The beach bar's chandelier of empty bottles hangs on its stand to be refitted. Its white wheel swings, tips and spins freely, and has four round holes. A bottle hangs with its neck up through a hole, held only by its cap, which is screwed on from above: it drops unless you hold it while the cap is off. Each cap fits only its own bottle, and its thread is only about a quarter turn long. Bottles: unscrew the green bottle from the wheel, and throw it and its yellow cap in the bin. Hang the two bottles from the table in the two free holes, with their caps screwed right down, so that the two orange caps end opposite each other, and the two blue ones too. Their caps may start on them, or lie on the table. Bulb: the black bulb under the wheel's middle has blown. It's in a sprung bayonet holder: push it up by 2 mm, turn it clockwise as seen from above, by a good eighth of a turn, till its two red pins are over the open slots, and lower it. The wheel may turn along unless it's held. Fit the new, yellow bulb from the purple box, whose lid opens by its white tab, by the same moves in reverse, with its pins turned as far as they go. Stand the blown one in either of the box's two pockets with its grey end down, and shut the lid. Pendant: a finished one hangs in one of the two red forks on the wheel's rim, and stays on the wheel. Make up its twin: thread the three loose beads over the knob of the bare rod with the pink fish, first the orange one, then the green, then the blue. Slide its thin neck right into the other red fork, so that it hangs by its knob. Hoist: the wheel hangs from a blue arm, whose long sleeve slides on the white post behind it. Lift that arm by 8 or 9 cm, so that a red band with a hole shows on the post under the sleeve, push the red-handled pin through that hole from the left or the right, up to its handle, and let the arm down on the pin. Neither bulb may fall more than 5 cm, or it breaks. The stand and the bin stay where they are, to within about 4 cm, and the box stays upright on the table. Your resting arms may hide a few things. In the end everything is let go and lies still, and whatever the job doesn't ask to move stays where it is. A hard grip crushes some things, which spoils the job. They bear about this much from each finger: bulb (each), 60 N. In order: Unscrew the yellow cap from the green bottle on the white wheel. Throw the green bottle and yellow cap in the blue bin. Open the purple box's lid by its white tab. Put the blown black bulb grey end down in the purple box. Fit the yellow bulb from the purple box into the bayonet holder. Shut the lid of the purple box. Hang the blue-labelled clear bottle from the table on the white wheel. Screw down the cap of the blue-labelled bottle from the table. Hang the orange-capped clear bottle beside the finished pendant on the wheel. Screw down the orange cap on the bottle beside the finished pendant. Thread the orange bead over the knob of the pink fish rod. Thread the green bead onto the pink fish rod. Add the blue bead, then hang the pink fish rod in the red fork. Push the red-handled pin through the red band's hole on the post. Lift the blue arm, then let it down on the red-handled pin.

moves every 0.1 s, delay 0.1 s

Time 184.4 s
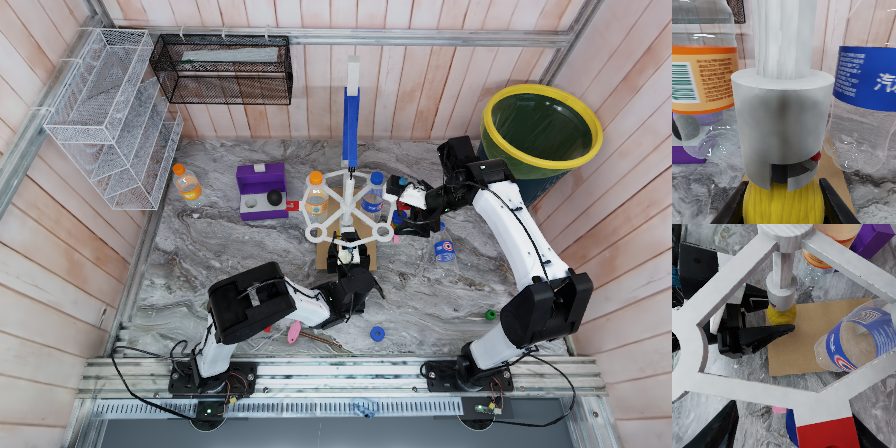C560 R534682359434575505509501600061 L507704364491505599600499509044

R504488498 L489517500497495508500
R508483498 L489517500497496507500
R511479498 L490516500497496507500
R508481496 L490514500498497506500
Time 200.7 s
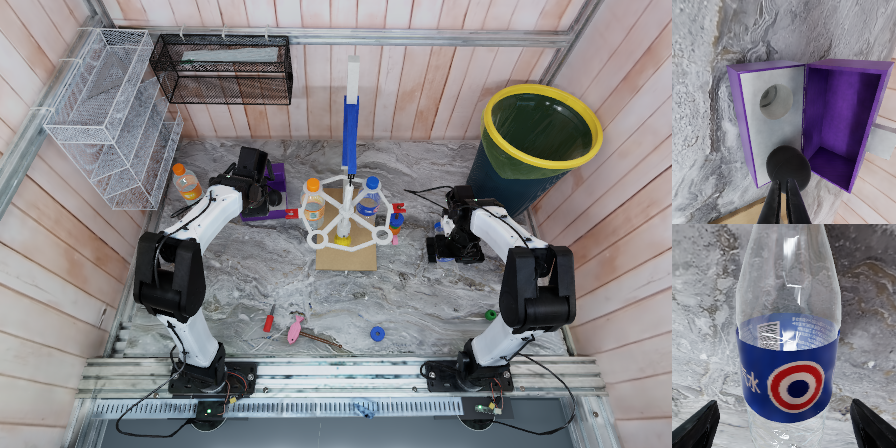C560 R576729352500600499600500503087 L446711393494586550490449586002

R501514502 L503528489
R501511502 L504520494
R501510501 L503512498
R501508501 L503497497
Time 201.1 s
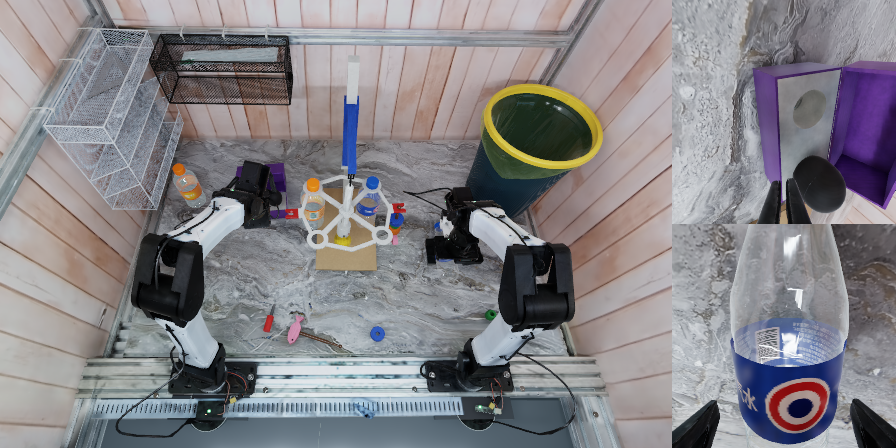C560 R576731353500600499600500503087 L447717389494586550490449586002

R501508500 L502490493
R501508500 L502486490
R501508499 L501492491
R501506499 L501494492496499501500
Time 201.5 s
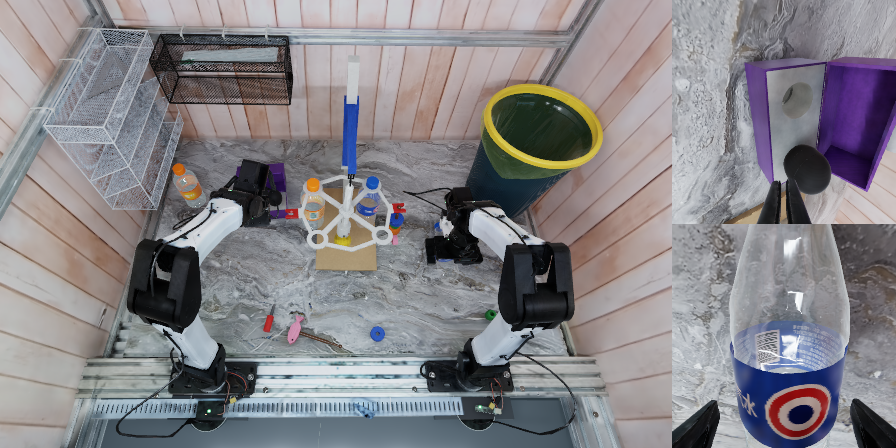C560 R576731353500600499600500503087 L447712389495584553490446584002

R501503500 L501496492496499501500
L502496492496500501500
L501496491497500500500
L501496492
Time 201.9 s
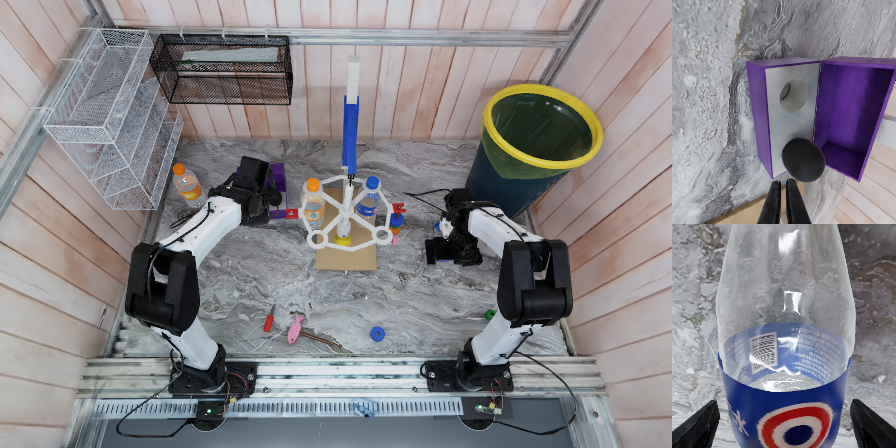C560 R576733353500600498600500503087 L447709387494585552490447584002

L501494493
L502494494
L502497495
R500500500500500500460 L502500496
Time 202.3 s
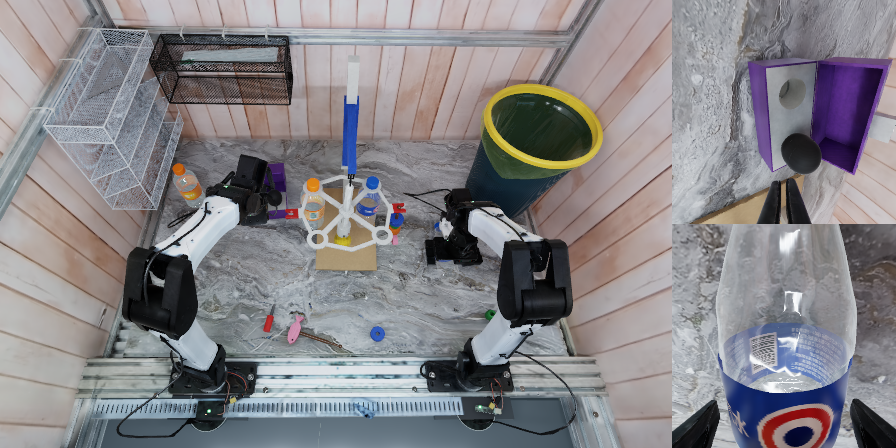C560 R576733353500600498600500503087 L447707386494585552490447584002

R500500500500500500460 L502503496
R500500500500500500460 L502504497
R500500500500500500460 L502503497
R500500500500500500460 L502503498
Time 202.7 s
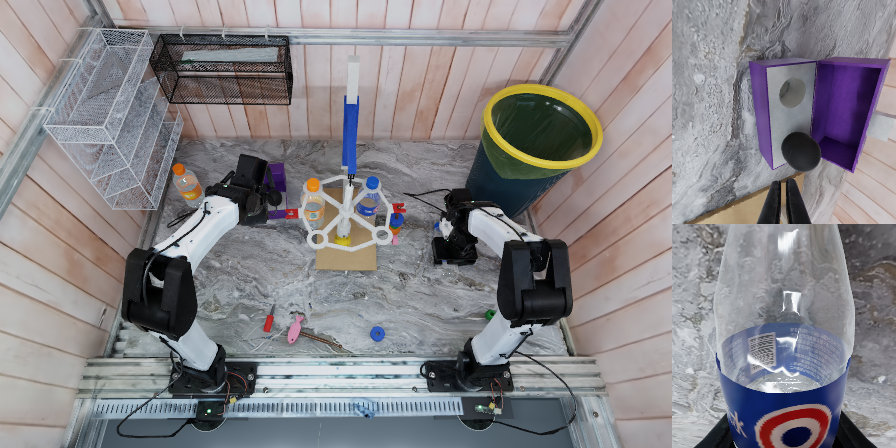C560 R576733353500600498600500503051 L447706386494585552490448585002

R500500500500500500460 L502503498
R500500500500500500460 L501503499
L501503499
L500503500
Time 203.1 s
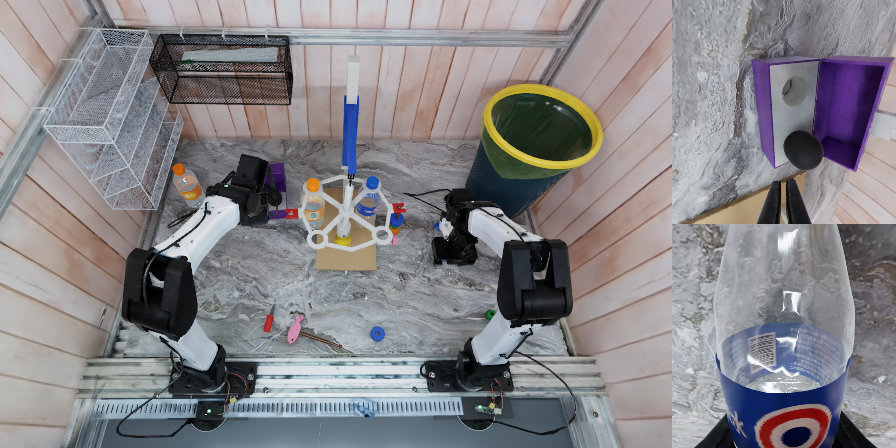C560 R576733353500600498600500503051 L447706385494586551489448585002

L500502500
L500502500
L500502500
L500502500
L500502500
L500502500
L500502500
L500502500
L500502500
L500502500
L500502500
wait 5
R500491500 L499497512500500500540
R500482500 L497493525500500500540
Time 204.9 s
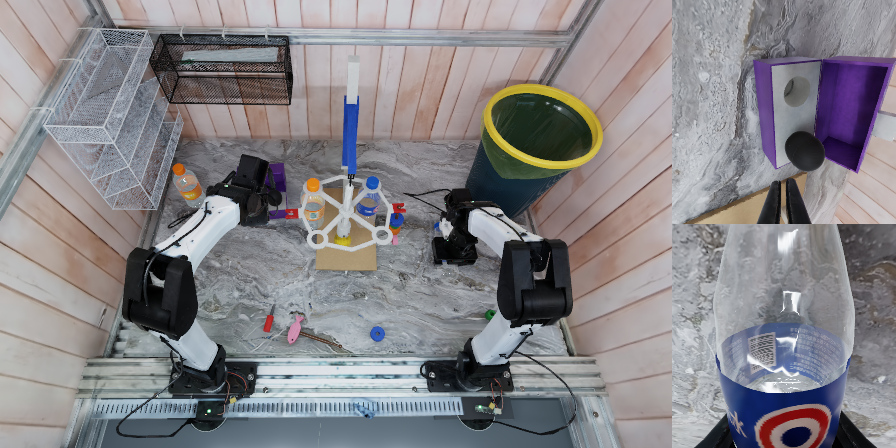C560 R576733353500600498600500503051 L447707385494586551489449585012

R499476494503500499490 L496488537500500500540
R498471488506500498490 L493486540500500500519
R498470483508500498490 L491488535499501501510
R498473473509500496490 L492492534
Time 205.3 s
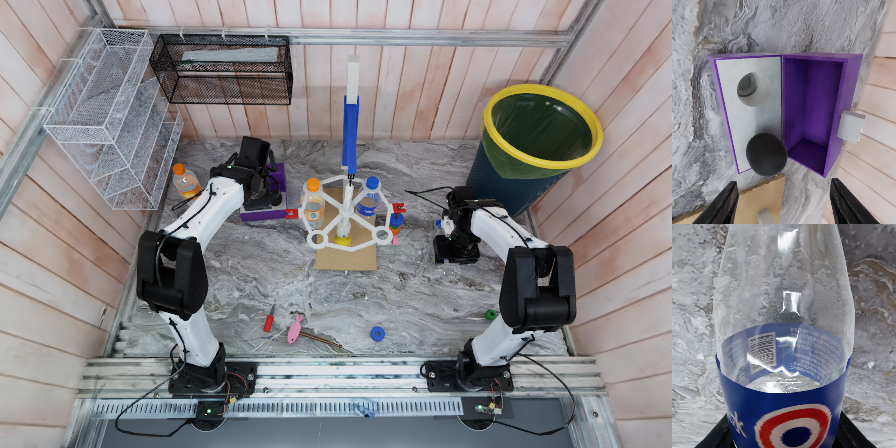C560 R576727352500600501600500503051 L447703398493585552488447584060

R497477466510500494490 L493496534497502501500
R498483471508501494490 L494499525497502500500
R499485473511501494490 L494508521496502500500
R499487474513501494490 L494516519496501500500
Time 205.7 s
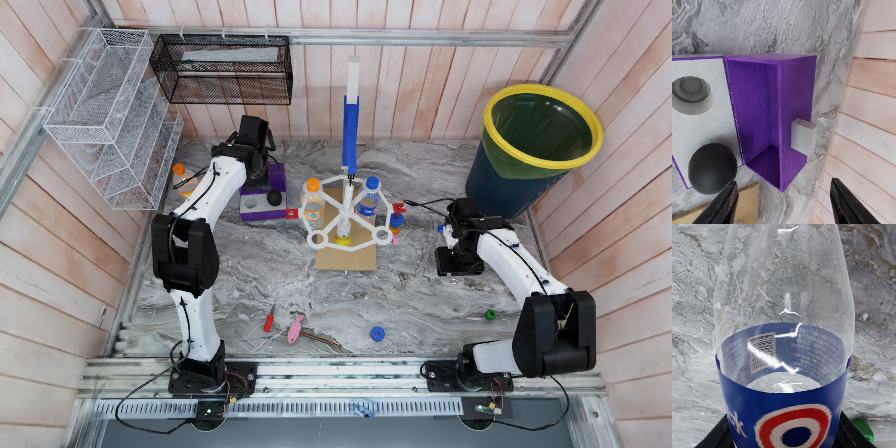C560 R575721342503599510600497506051 L446701410493585553489447584060

R497493471515500494490 L496519520496501500500
R496494476517499494490 L496521517496501499500
R496498482518499495490 L496519511496501499500
R496501488518498496490 L496515508497501499500
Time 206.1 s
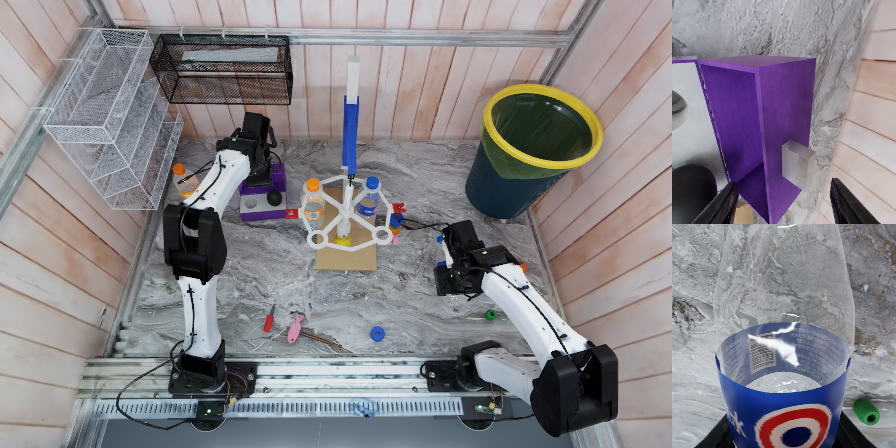C560 R573719332506597523599492510051 L446708417493587549489450586060

R494502494519498497490 L496515506497501499500
R492503499520497498490 L497515506497502499500
R489503504520496500490 L496511504
R487502506520496501490 L497506502
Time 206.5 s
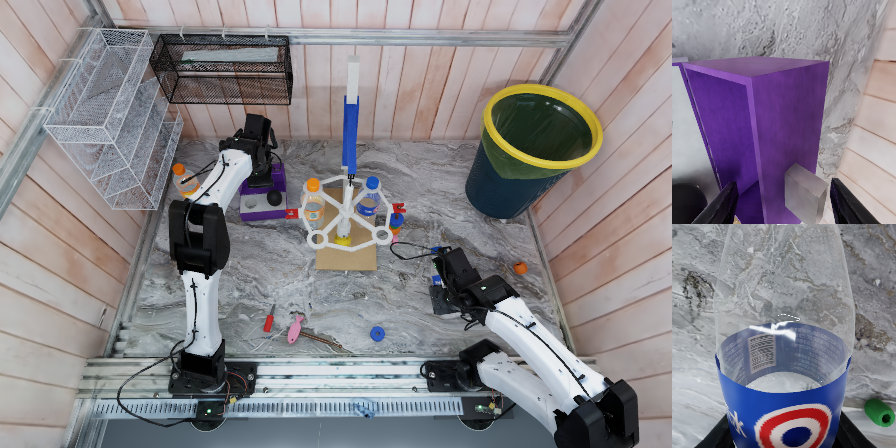C560 R570722326506593536598487517051 L445713419493588547489453587060

R484500510520496503490 L497501501
R481498512521496504490 L497499501
R478497513520496505490 L497499501
R476495514521495506490 L497499501
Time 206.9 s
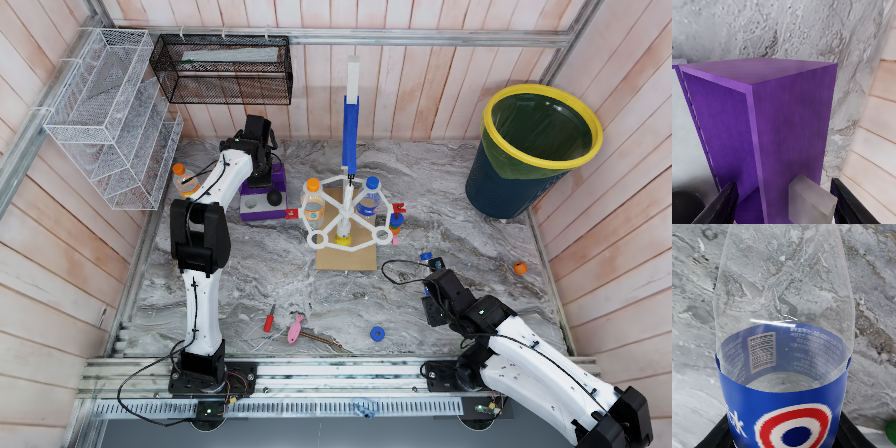C560 R565725325500587549595485526051 L445714419494588546490453588060

R473492514521495508490 L498496493499500500500
R471490514521495509490 L500494485497500500500
R468487514520495510490 L502490478496500499500
R466485514519495511490 L503486472495500499500
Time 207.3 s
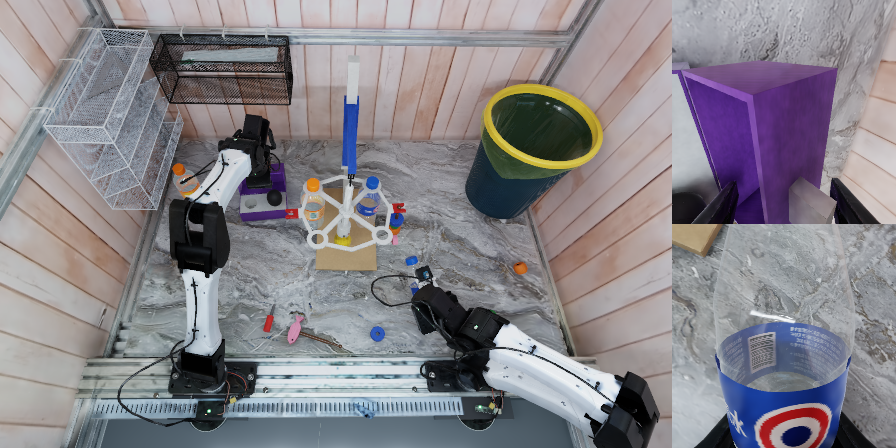C560 R558727325491580559592484536051 L445714418494589545490455589060

R463483512519495512490 L504481468496500499500
R461482510519495513490 L504479465496500499500
R459479507518495514490 L503483464496499499500
R458476507518496516490 L505487463496499499500
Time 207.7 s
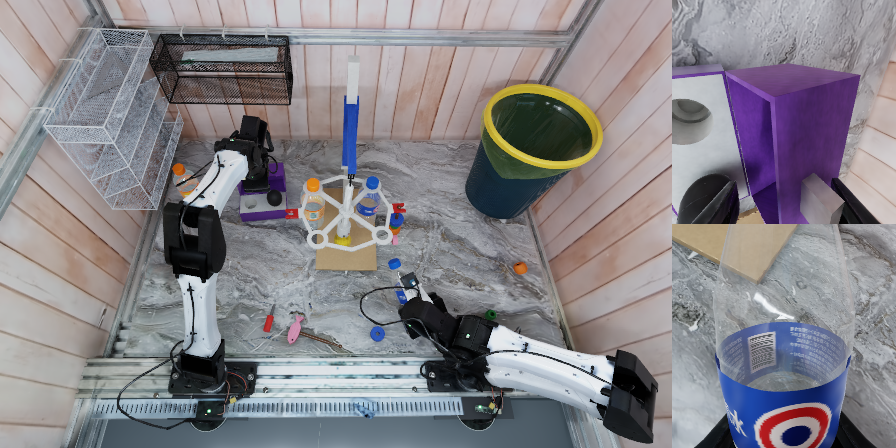C560 R547726325479572566587484546051 L444711412495591542490458590060

R456473505517496518490 L506492463497499499500
R454471504517496518490 L507494462
R452468501516496519490 L507497464499499500500
R451466500516497520490 L507499467502499500500
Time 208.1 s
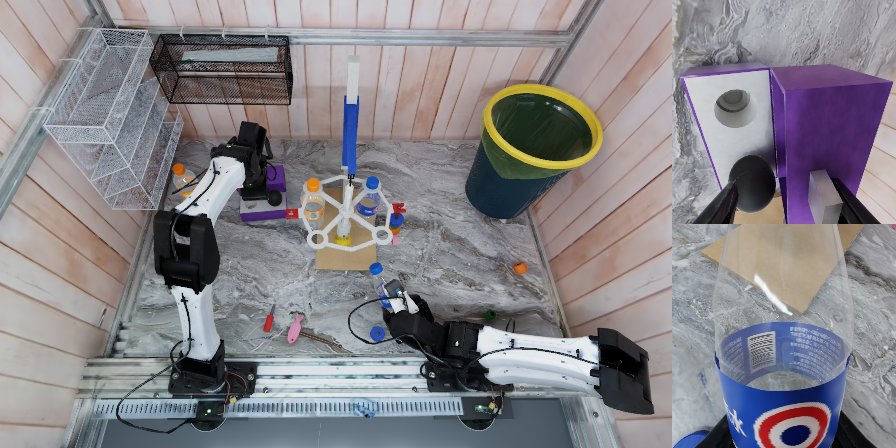C560 R535724323466563570583485554051 L445709403495592540490460591060

R463468502513500519490 L505498478503499500500
R462464502513501520490 L505500479504499500500
R458460501513500521490 L504501480505498501500
R463463501511500519490 L504501481504498501500
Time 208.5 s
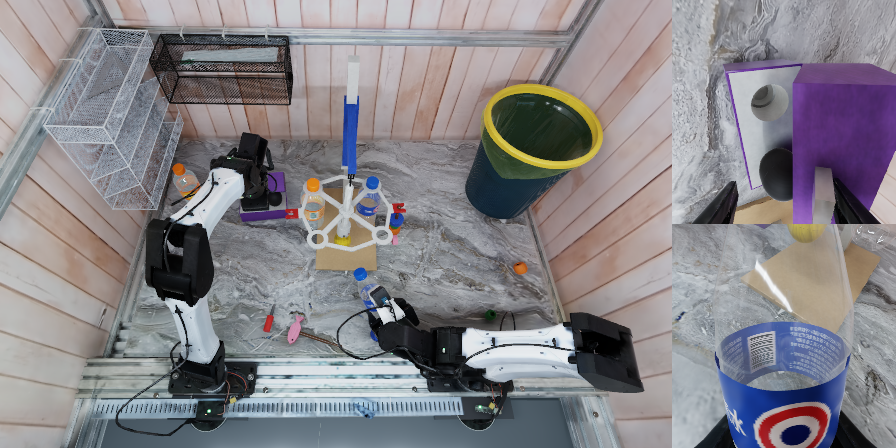C560 R525722321457555572580485558051 L446710396496591541490459591060

R459459500510501520490 L504503481504498501500
R455455499511501522490 L503504482505498500500
R461458499509501520490 L503503484505498500500
R460458499510502521490 L503505485505498501500
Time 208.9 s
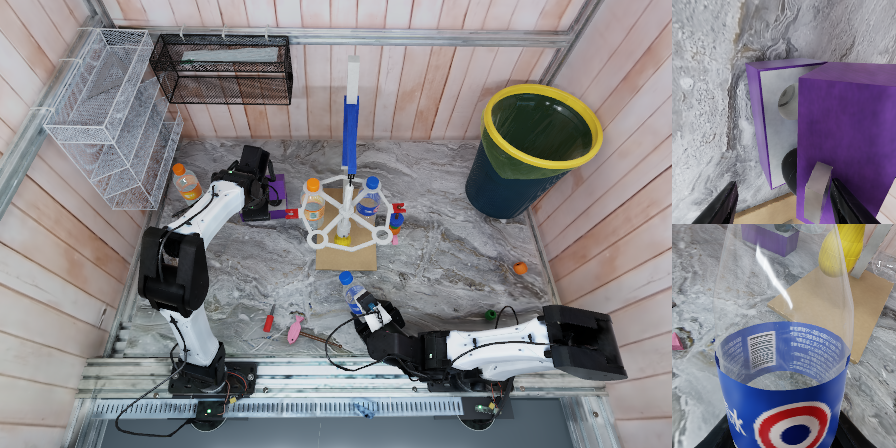C560 R515719320451547573578486561051 L447713390495591542490458590060

R458457499510503522490 L503506487507498501500
R463461499509503519490 L502504488506498501500
R460460500509504521490 L502507489506498500500
R458458502509505523490 L502507491508498500500
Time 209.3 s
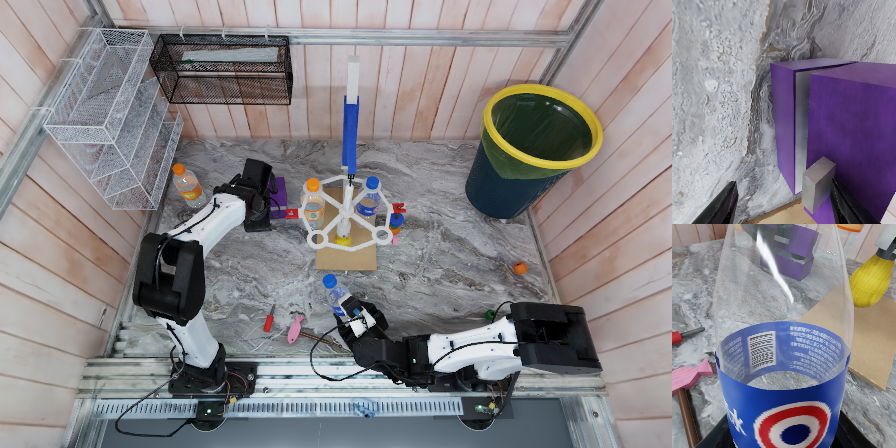C560 R505715318446539575578488562051 L448717386495590544491456589060

R465463502507505520490 L501505492507498500500
R462463504508506521490 L501508492506498501500
R460462506509508523490 L502508495507498500500
R466467505507507520490 L501506495506498500500
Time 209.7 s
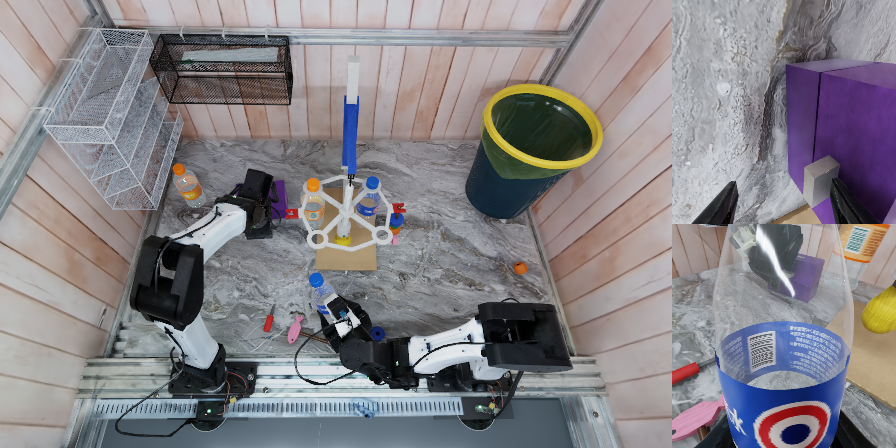C560 R495712319445529578580490560051 L448721383495588546491453588060

R468470510508508521490 L501504495504498500500
R470470514508510522490 L501503495
R473472513507510520490 L501503495
R478475516506510519490 L501497491
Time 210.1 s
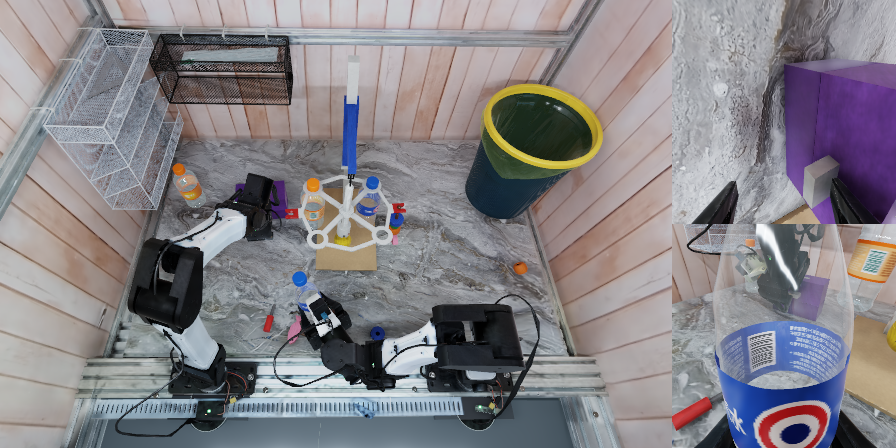C560 R484712321446519582583492556051 L448722383494587550490450586060

R485473517505511520490 L502492488
R485476518505511519490 L502488486
R489479514504509516490 L501486487
R492479511504507515490 L499486488
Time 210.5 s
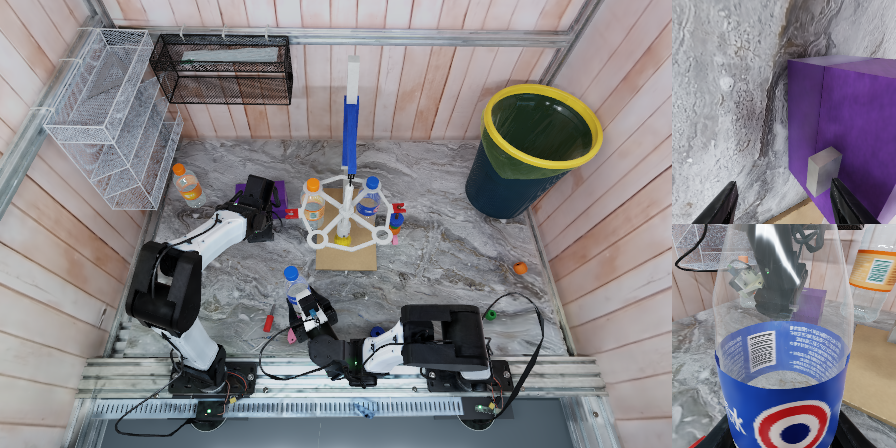C560 R478712325451511586587496550051 L449720382495586550490450586060

R494479509503507514490 L498488488
R495480508503506513490 L498488488
R495481508502506512490 L499488489
R496482508502506512490 L499487490
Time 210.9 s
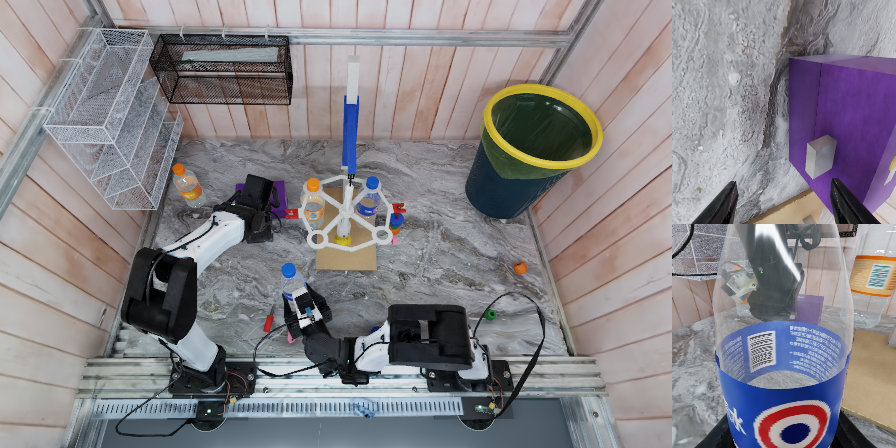C560 R476711327453507588588498547051 L449717380495586550490450586060

R495483508502506512490 L499487490
R496485506502505511490 L498488492
R498485504501504510490 L498490495
R500483503501503510490 L498492496
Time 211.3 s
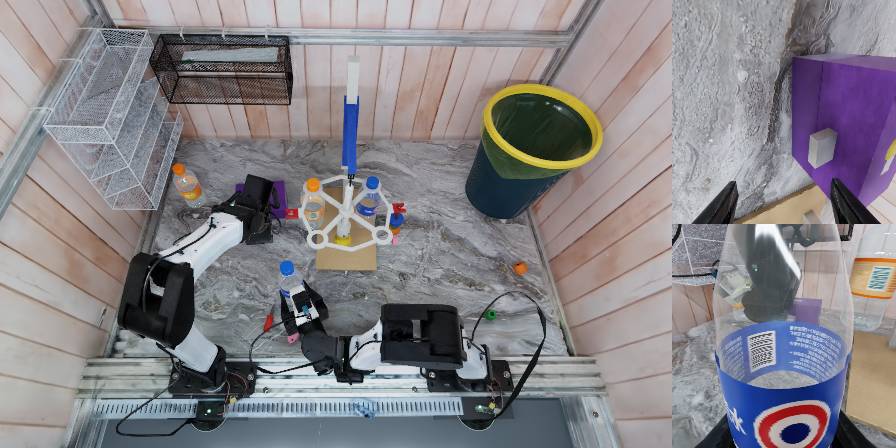C560 R474711329455505589589499545051 L449716378495587549490451586060

R500482503501503510490 L498492497
R500483503501503510490 L499492498
R500483502500503510490 L499492498
R500486502500503509490 L499493498
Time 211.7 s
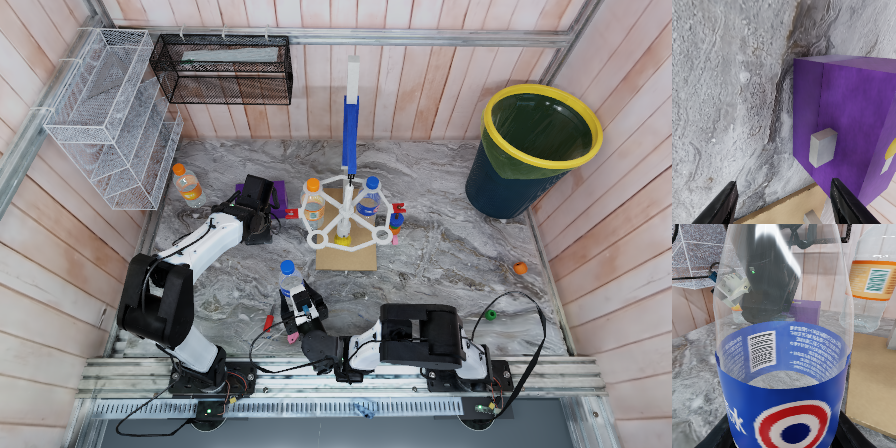C560 R474710329456504590590501544051 L449715377494587549490451586060

R500490501500502506490 L499495499
R501493500500501505490 L499498500
R500496500
hold
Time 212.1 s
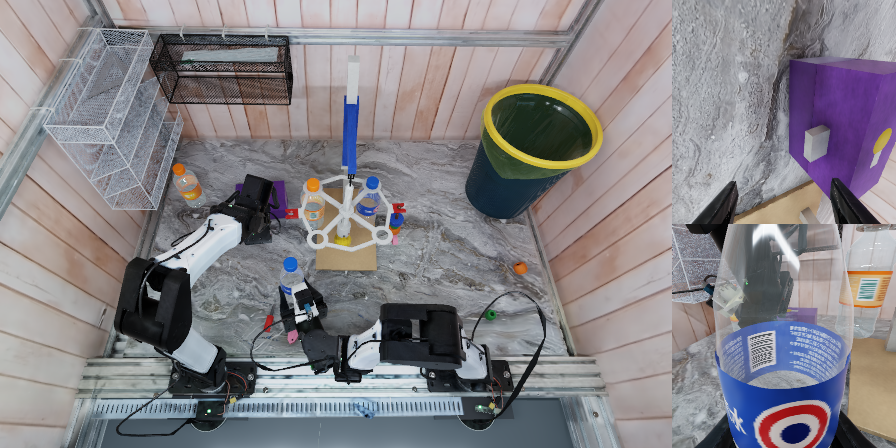C560 R474707330458501591591506542051 L449714377494586550489449585060

hold
hold
hold
L497491490500503500490
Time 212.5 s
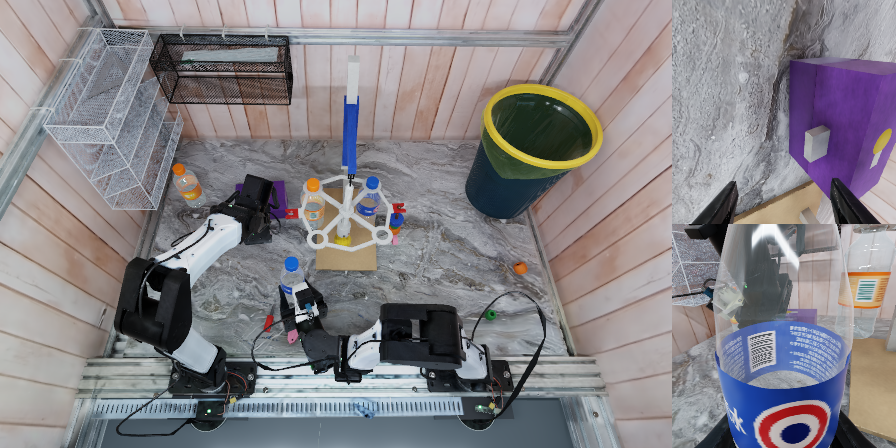C560 R474707330458500591591507542051 L449714377493586550489449585060

L493480481500505500490
L494474478501513501494
L498477478500520501500
L501488480498526502500
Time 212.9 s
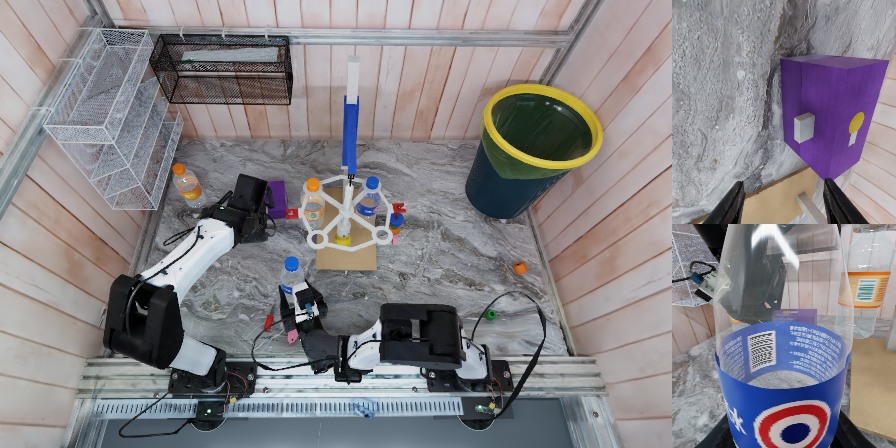C560 R474707330458500591591507542051 L448705374496584555494445583051

L504495482496529503500
L507495483497531503500
L508492484499532503500
L508489484501532502500
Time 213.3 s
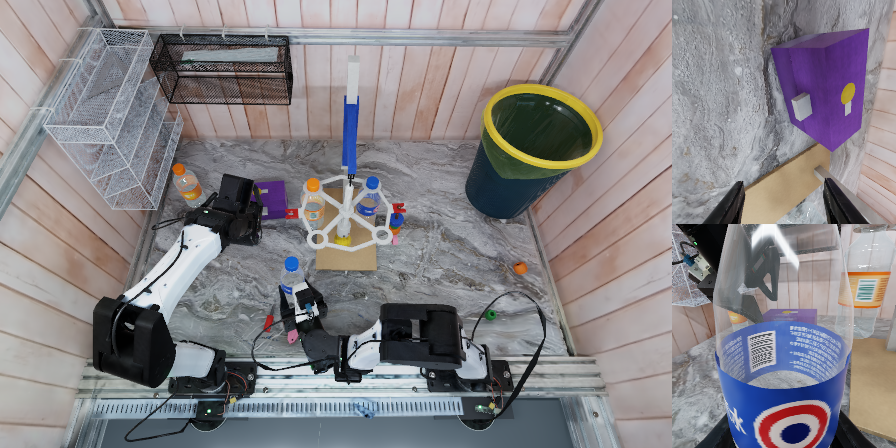C560 R474707330458500591591507542051 L448700369507584554515446583051

L508487485502532502500
L509486485503532503500
L509485486504532503500
L509483486505532502500
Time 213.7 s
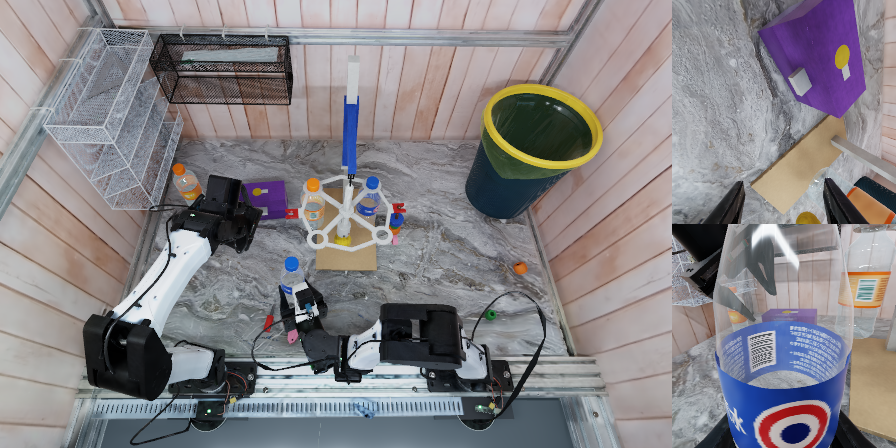C560 R474707330458500591591507542051 L450697365519584551539446575051

L508480487507532502500
L509479487508532502500
L510480487509532502500
L510480486509532502500
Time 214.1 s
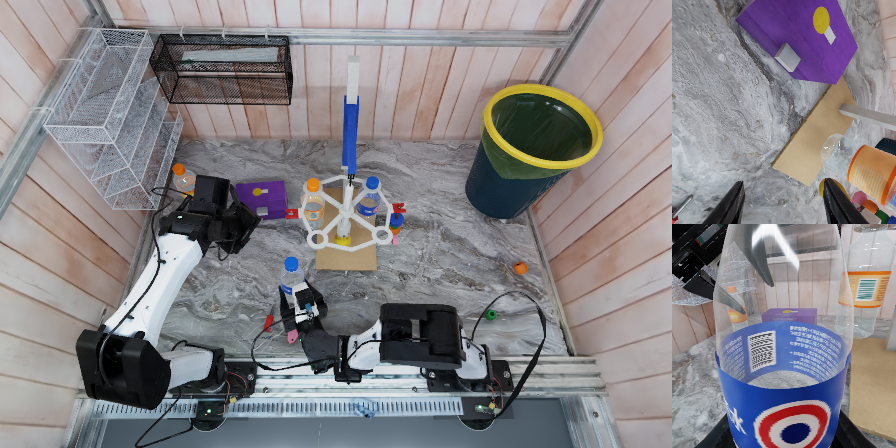C560 R474707330458500591591507542051 L451693360529583548559445559051

L510480486510532502500
L510480486510531502500
L511480485511531501500
L511481485511531501500
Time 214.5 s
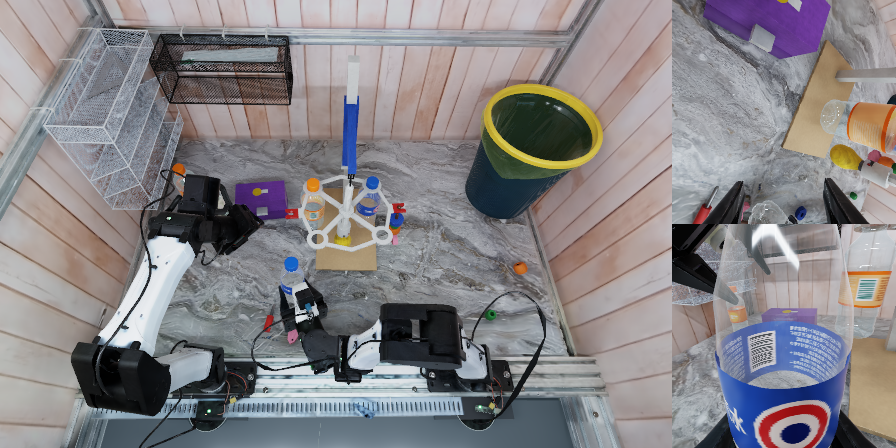C560 R474707330458500591591507542051 L453688356539581544574444537051

L511481485512531501500
L511481486513531501500
L512481485513531500500
L512480485514531500500
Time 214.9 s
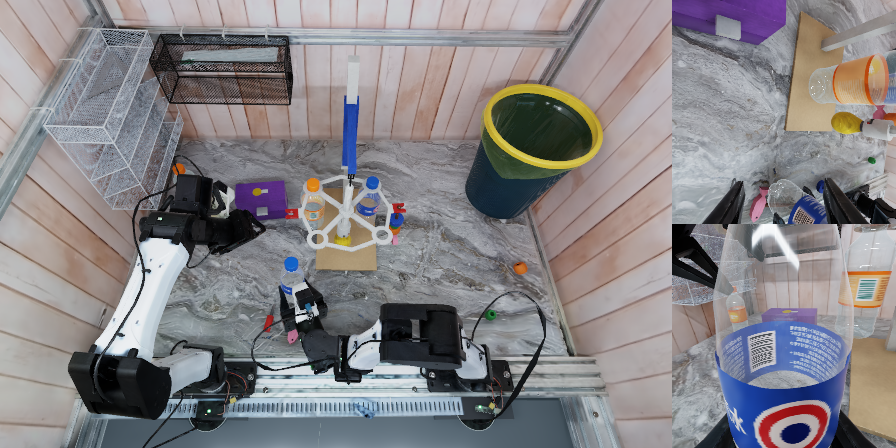C560 R474707330458500591591507542051 L455685351547579540583445511051

L512480485514530499500
L513480485514530499500
L513481486514530499500
L514482486515530499500
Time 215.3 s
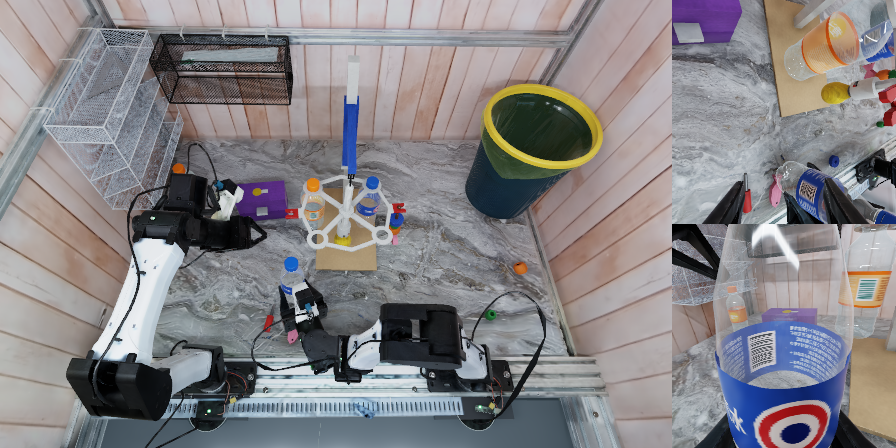C560 R474707330458500591591507542051 L457681346554577534584448483051

L514483486515530498500
L514484487514529498500
L515483487514529497500
L516484488514529497500
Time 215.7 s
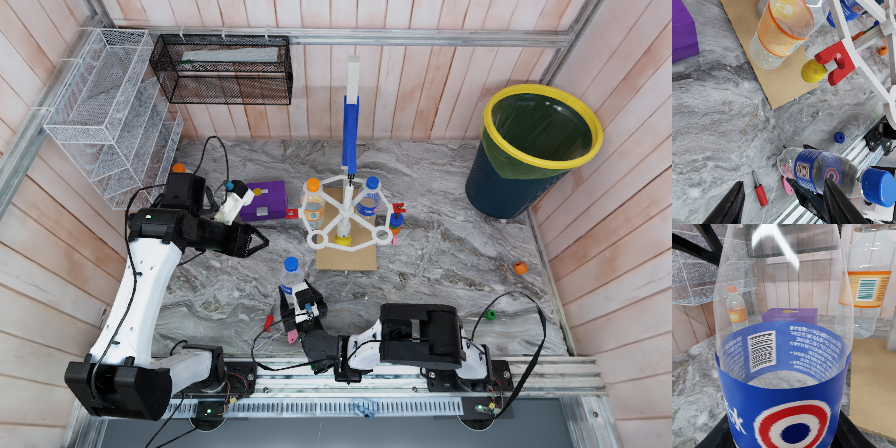C560 R474707330458500591591507542051 L459677341561574528577454456051

L517486488514529497500
L517487488514529497500
L518486488514530496500
L519486488514530496500
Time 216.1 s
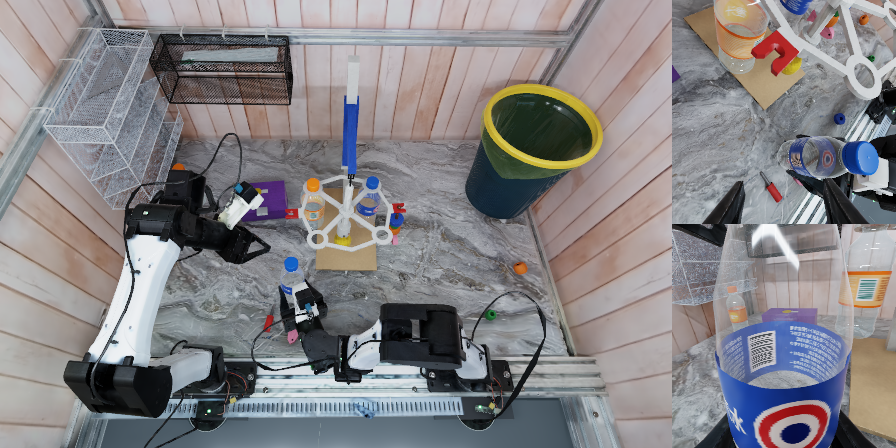C560 R474707330458500591591507542051 L462674338565573522564463433051

L520487488513530495500
L520488487513529495500
L520488487513529495500
L520488487513529494500
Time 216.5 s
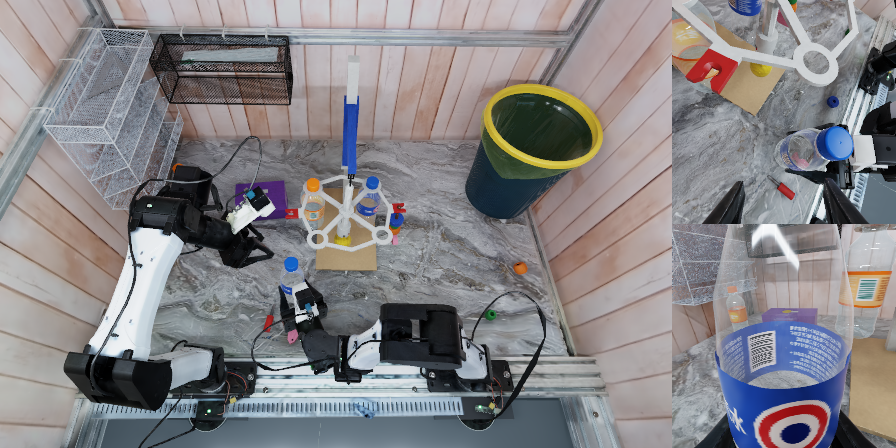C560 R474707330458500591591507542051 L465672334568572513545473415051

L519489489512527494500
L516491491508521494500
L515491492507518494500
L514491493506517494500
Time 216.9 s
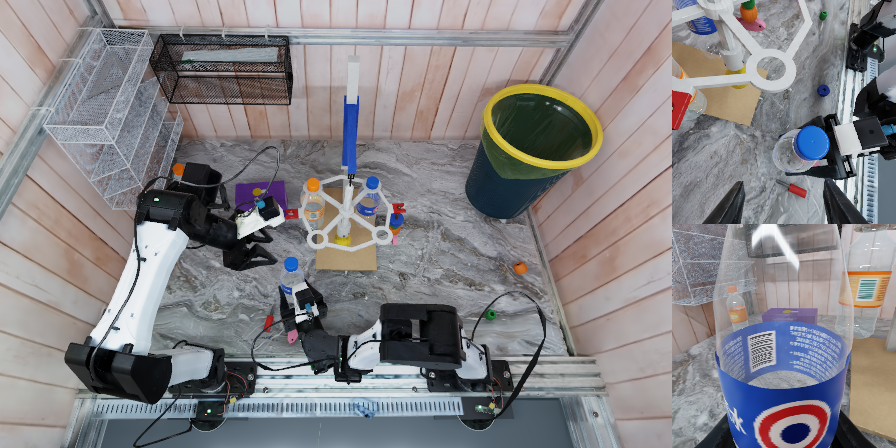C560 R474707330458500591591507542051 L468671331570571505524484404051

L515490493506517493500
L513492494504515493500
L513492493504515493500
L514492493505515493500
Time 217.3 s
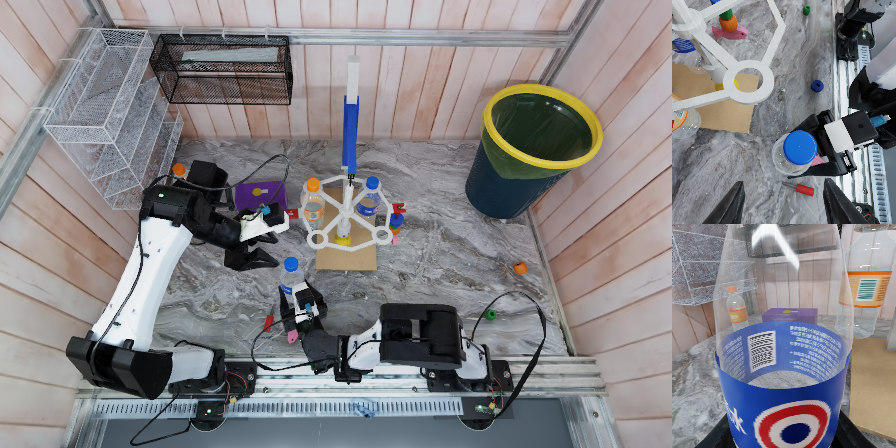C560 R474707330458500591591507542051 L470670330570572500511490401051

L513492494503512493500
L511492496501508493500
L508493498499505493500
L508494499498504493500
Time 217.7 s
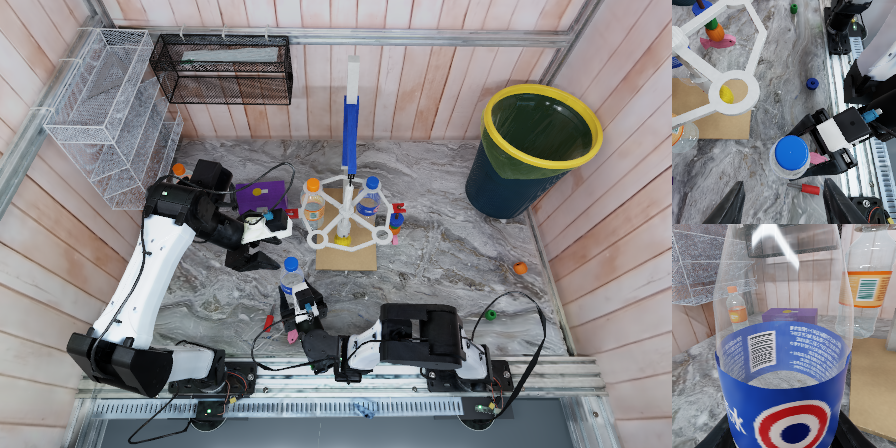C560 R474707330458500591591507542051 L471670328570572497502495400051

L508494499498503493500
L508494499498503493500
L507494499498502494500
L505495499499501495500
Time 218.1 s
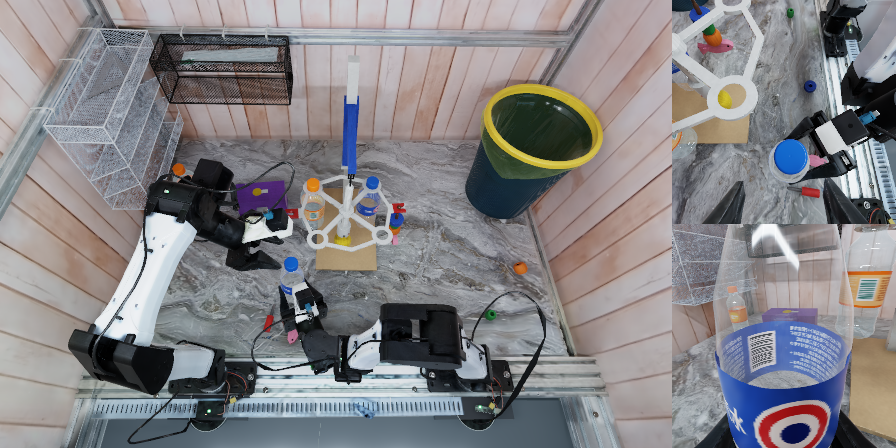C560 R474707330458500591591507542051 L472669328571570495499494400051

L503496499499501497500
L501498499
hold
hold
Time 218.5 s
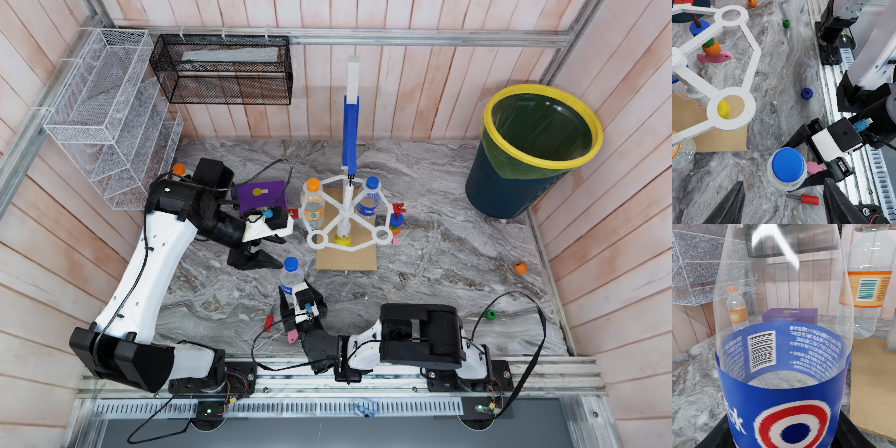C560 R474707330458500591591507542051 L473668328574567494498493400051

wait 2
L504507499500501501500
L508512498500502501500
L510516498500503501500
L507514499
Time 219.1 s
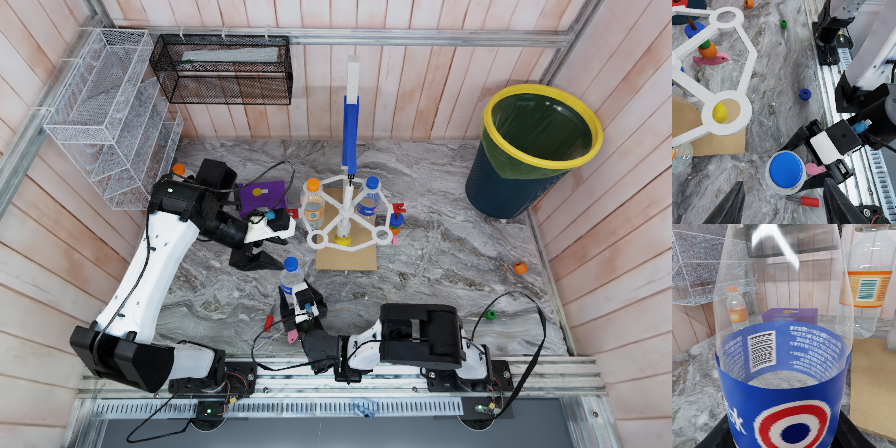C560 R474707330458500591591507542051 L475669327574567492495493400051

L505512501
L504511501501500500500
L505512500
L505511499501501501500
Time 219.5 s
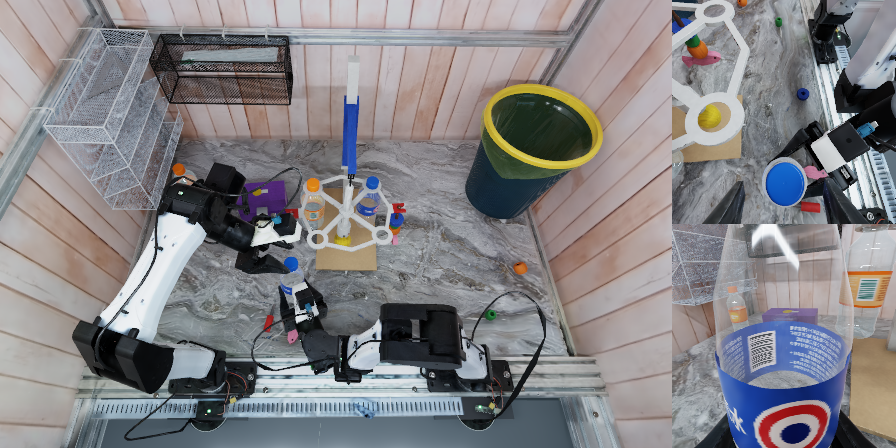C560 R474707330458500591591507542051 L476672327574567490493493401051

L506510499
L505510499501501501500
L503509499
L501506500
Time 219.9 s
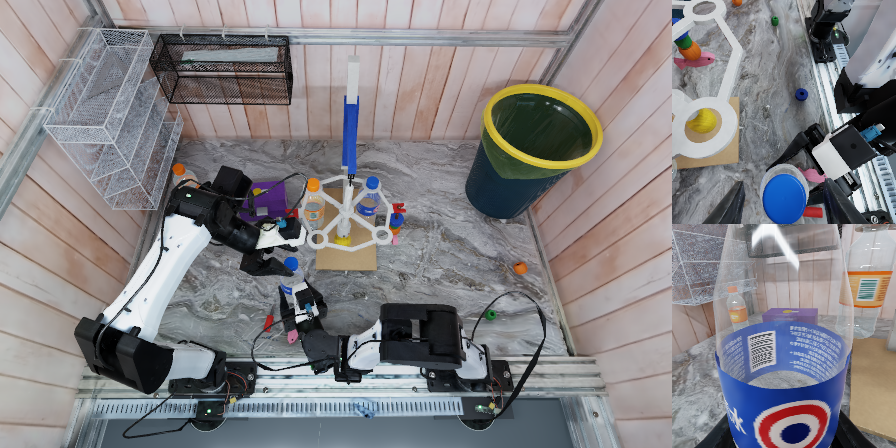C560 R474707330458500591591507542051 L478674326574567488490493401051

L500505500
L499504500
L499504500
L499504499500499501494
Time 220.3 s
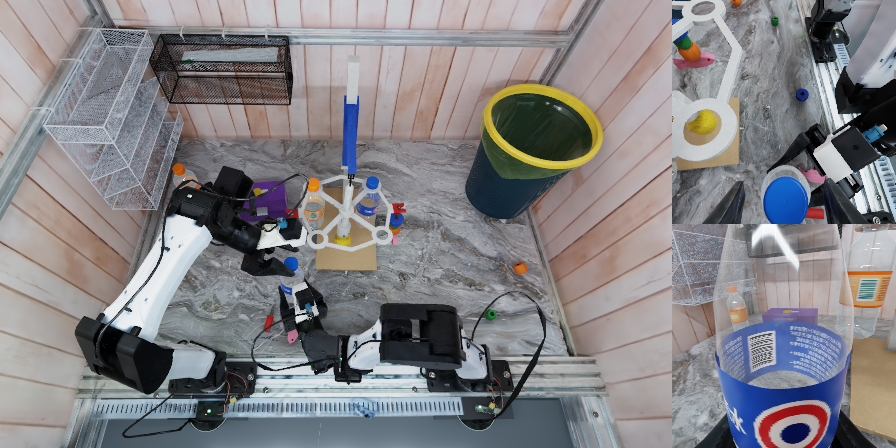C560 R474707330458500591591507542051 L479675327574567488490493401051

L499504499500499501494
L499503499500499501488
L499501500501499501488
L499501501501499501488
